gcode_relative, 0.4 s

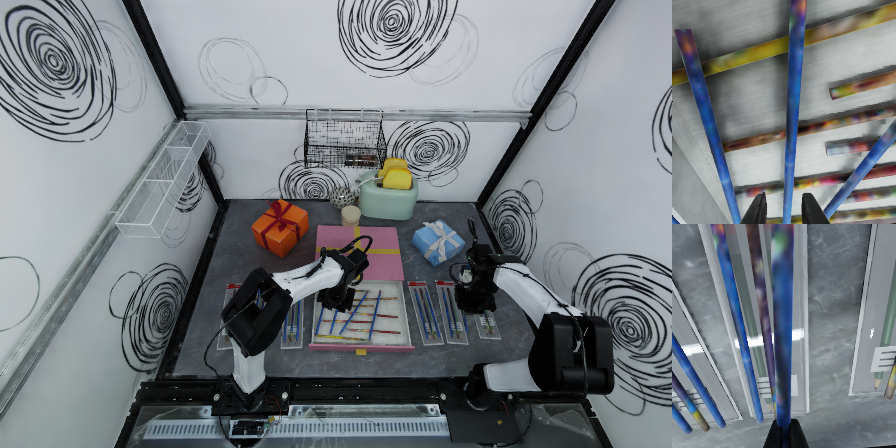R 214 -318 78, -5 -1 -100, -14 -99 1, 6. L 233 79 58, -2 1 -100, -26 -97 -1, 20. Camera -117 97 884, 64 -2 -77, -1 -100 2

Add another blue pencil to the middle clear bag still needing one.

T1 G91 G1 X-0.6 Y-3.6 Z-30.3 A-0.1 B0.0 C0.0 S0.0
T2 G91 G1 X1.8 Y-1.9 Z-12.6 A0.2 B-0.1 C0.2 S20.0
